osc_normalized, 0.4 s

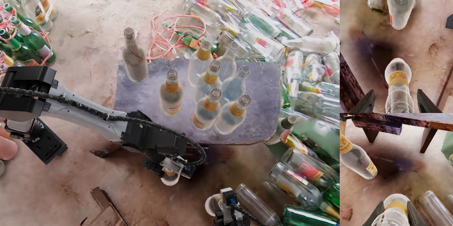R 230 -270 205, 43 63 -64, 82 -58 -2, 33. L 207 -82 231, 7 -39 -92, -99 -17 -1, 60. Camera 102 -176 1076, 26 23 -94, 66 -75 0

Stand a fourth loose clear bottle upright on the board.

[0.006, -0.001, 0.017, -0.006, -0.001, 0.002, 0.68, -0.003, -0.029, -0.095, 0.016, 0.004, -0.010, -0.15]
